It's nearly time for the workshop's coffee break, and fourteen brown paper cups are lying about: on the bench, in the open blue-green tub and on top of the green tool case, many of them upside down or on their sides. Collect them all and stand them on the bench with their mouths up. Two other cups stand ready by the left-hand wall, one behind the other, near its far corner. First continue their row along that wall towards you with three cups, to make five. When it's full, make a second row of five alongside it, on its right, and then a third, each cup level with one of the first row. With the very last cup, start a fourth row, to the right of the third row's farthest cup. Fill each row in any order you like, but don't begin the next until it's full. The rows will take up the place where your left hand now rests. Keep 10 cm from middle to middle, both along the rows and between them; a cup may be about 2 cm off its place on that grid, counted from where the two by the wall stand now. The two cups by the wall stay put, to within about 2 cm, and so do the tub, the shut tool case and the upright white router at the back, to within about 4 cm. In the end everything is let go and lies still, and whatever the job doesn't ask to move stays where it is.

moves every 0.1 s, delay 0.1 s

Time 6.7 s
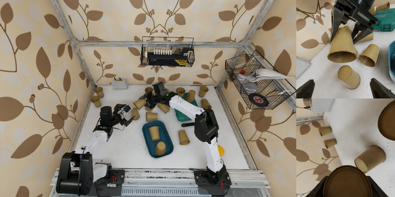C551 R485684395426560530547579460058 L467681375560536572561537430094

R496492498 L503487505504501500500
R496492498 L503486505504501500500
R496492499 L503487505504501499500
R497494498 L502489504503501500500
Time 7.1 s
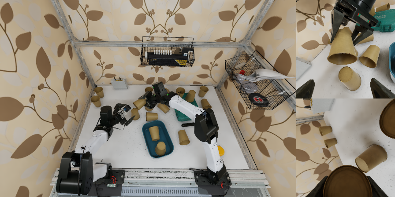C551 R485683395425559530547579460058 L468680375560535572561538431094

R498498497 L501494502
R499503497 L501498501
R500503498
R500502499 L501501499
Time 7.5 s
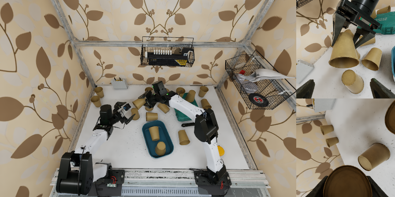C551 R484682394425559530546579460058 L468677376560533573561540432094

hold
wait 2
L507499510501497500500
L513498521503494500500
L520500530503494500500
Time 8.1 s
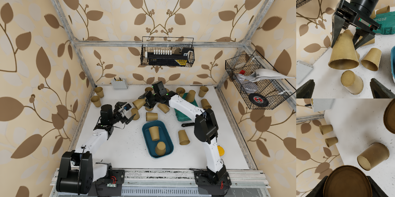C551 R484682394425559529547579460058 L470678377561533572560540431094

L521501535503493499500
L517502533503494499500
L514502528503495498500
L507502521502495499484
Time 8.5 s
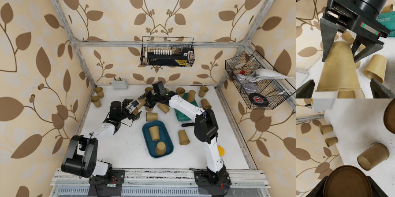C551 R484682394425559529547579460058 L479681385560534572560541431094

L504500515502496499484
L500497510502496499472
L498497507502496499480
L499498504501498498489
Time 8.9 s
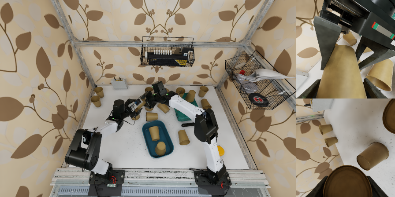C551 R484682394425560529547578459058 L481682389559534574561541432069

L499498503501498498492
R500499502 L499498503501498498492
L499498503501498498492
R500499501501500501515 L499498502
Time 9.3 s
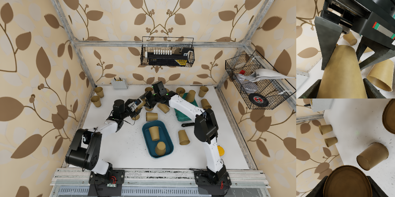C551 R484682394425560529547578459058 L481682389559533574561541433068

R499499501501500501515 L499498502
R499500500500500501512 L499499501
L498502500
R501502498 L498504499
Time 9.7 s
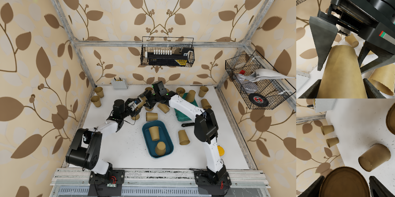C551 R484682395425558530546580461072 L481680390558531575563541434068

R501503498 L499505498
R509500497499500499521 L499505498
R517496496499500498521 L499505498
R526489494500500497511 L476523492492498515490
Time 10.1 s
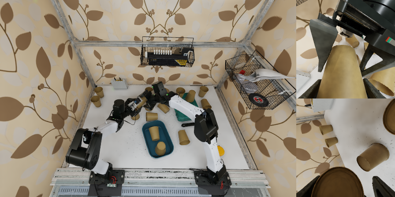C551 R484684394425560529547578459087 L481680390558531576564541435068

R532476493503500497500 L452541486487497529490
R533471493510500491500 L429535483484496537490
R528469493515499486500 L418520482484497539490
R520476494521498479500 L417506484482502541490
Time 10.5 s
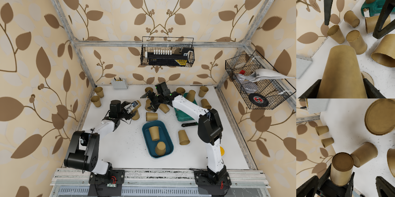C551 R491683392428563530550577460093 L467690388545552573557547432068

R514484494524496473500 L418502485479506543490
R507491493526494467500 L418505483473510545490
R503492495528493463500 L418512480467512546490
R498493497529493461500 L419517478461514545490
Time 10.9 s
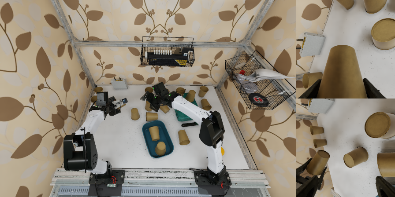C551 R492680389441571539569569478093 L440686391518573566535558426068

R496502498529493458500 L420515476459515544490
R494514499526493456500 L423511479458516542490
R494520498525493455500 L426508481459515540490
R492519499523493458500 L432509484461513537490
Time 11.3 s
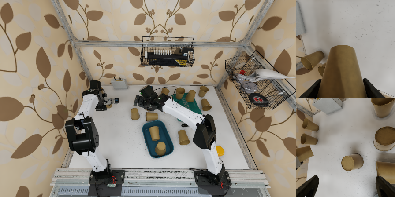C551 R483679386460574554589545504093 L416687393486591539504540409068

R491514499523494462500 L436509485464511534490
R489511500520494470500 L446511487470508528490
R489512500517494475500 L453511491477505523490
R493513502511496483500 L465511491484502515490
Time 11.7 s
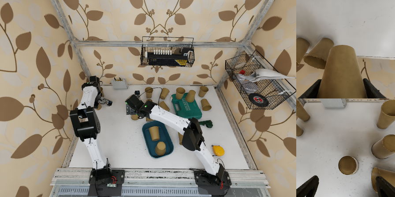C551 R474686383476572565597514520093 L398691396460590518486514402068

R496512505507497489500 L474511492490499509490
R501509507504499493500 L483509491493499505490
R503505509503500496500 L489508491494499502490
R504501508503501497500 L494506491495500501490
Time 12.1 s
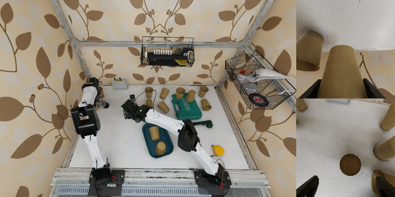C551 R471692382480572566597504526093 L392695396451587511485504401068

R504499508503502497500 L496507491494500500490
R505500507502502497500 L496507490494500500490
R505500507502502497500 L497507489494499500490
R506498506502502497500 L497506489494499500490
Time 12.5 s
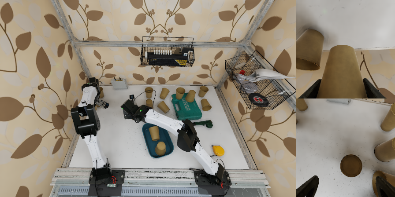C551 R471692382480572566597503526093 L391695396451586512485505401068

R506497506503502497500 L497506489494499500490
R506497505502502497500 L497506491495500500490
R505500504501501497500 L498505492496500499490
R504500502 L500503494497500499490
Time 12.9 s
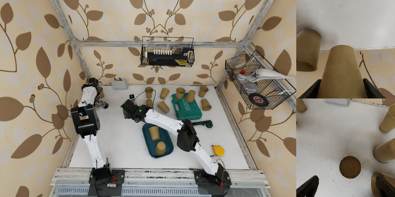C551 R471692383481571568597502525093 L390696395450586510486503401068

R503502500 L501502496
R503502500 L502501498
R502502500
hold
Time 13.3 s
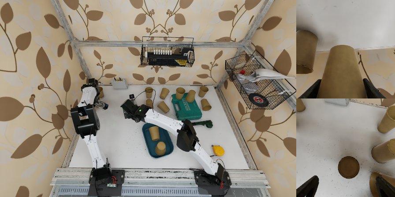C551 R472692383482571568597500525093 L390696394450587508486501401068

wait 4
R499510509501500502500 L501509505503500501490
R498520518502501504500 L501518510505499501490
R498533523502501504500 L501527509505499501490
R496540524501500503500 L500529510506499502490
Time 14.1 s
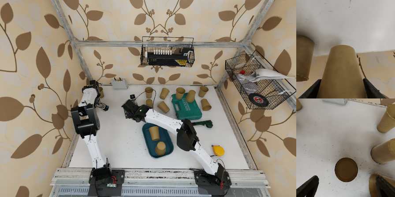C551 R473695386483571569597500524093 L390701393451587506486499401068

R493539518 L501526508505499501490
R490534512500498502500 L501521508504499501490
R490521506500498503474 L501511509504499501490
R490510505501498504474 L501508507503499501490
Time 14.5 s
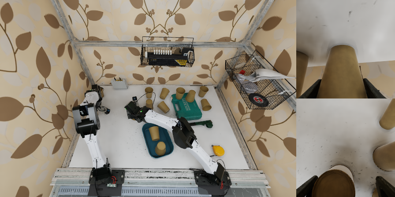C551 R475708392486572568598498522087 L390709392450587506486499401068

R490501503501498505467 L502508506503499500516
R490498501501498504481 L501508506503499499516
R492499500500498504490 L501507505503499499512
R493500500500498503491 L501502505503499499500
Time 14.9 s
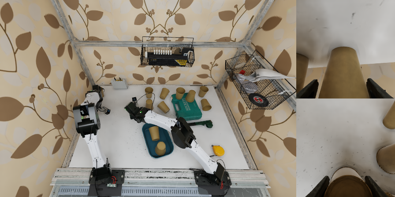C551 R474710392485571569597499523058 L390711393449586506486499401082

R493500500500498503491 L502499506504500499500
R493500500500499503491 L502499506504499499500
R497491497499499501490 L505488500501499499500
R502481493498499499490 L508476495499500499500
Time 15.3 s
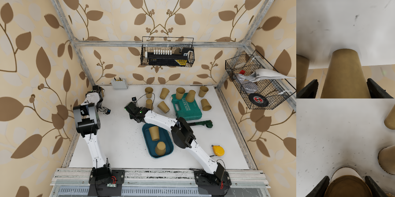C551 R473710392484571569597500523058 L390711393450586507486500401083

R499470491497499501490 L512465497500501497500
R496459490496499503490 L516454503504501496500
R488455489491499514490 L522449503513502490500
R482459486486498523490 L527449499520503484500
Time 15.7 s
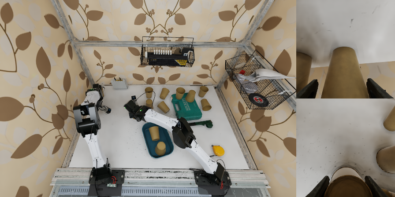C551 R472704392481572567597502525058 L393707393453588506486499401083

R479470481477497530490 L535448487527504478500
R476468479473496536490 L542451482531506473500
R474457481469497542490 L547453475535506469506
R471447480466497546490 L550452473538506467506
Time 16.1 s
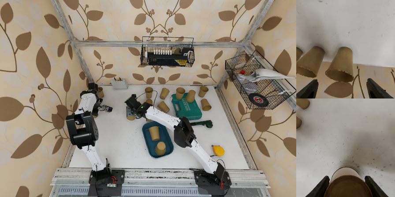C551 R466702388461577550592531523058 L404695385472593526485522404084

R468443479463496548490 L553453471540507465509
R467445476461495548490 L555452470541507463506
R470449476459495546490 L554454470540508463500
R472449476457494544490 L555455470539508462500
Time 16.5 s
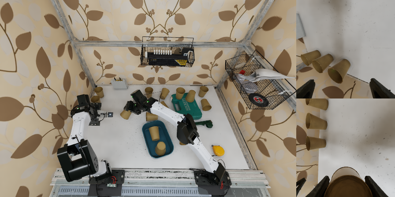C551 R459696385431568525571570503058 L417685370503583556498556417093

R475447478457493541490 L551459473535509465500
R477447480458491538490 L547462475531509467500
R481461481460490532490 L538468484525509473500
R484477481461488526490 L531474490520509478500
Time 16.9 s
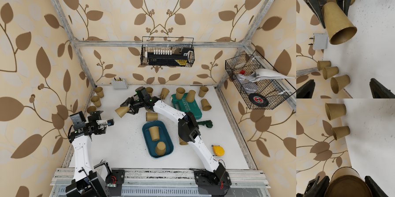C551 R453686382409542501540587472058 L430679358528558577519575436093

R488493483466488517490 L524480500514508486500
R490500485472489512490 L519486506510506493500
R494497488483492508490 L514489508507505497500
R495487491492495506490 L511492507505505499500
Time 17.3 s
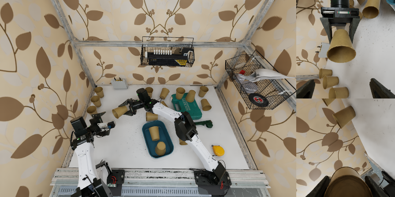C551 R449687379404525485530580449058 L435677357538546580528577442093

R497481494498496505490 L506492505505503500500
R498483495500497504490 L504492503505502500500
R499485496500497504490 L503491502505502500500
R499485497501498504490 L503490501505502500500
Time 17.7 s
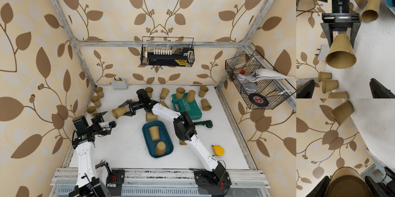C551 R448688378404521481529577443058 L437678358541545579528577442093

R499486497501498503490 L503490501505502501500
R499488498501498503490 L503490501504502501500
R500489498 L503491501504502500500
R500491499 L503493501503501500500
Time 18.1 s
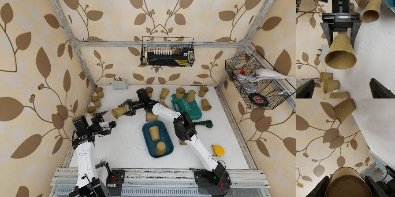C551 R448686377404519479528578444058 L437677358541544580527578443093

R500495499 L502494501
R500496500 L501497500
R500496500
R500497501
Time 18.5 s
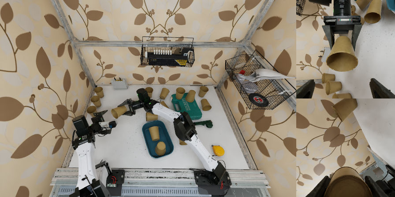C551 R448685377404519479528578444058 L438675358542542581527579445093

R500497500
R500497500
R500497500
R500497500
R500497500
R500497500
R500498500
R500498501
R500498501
R500497501
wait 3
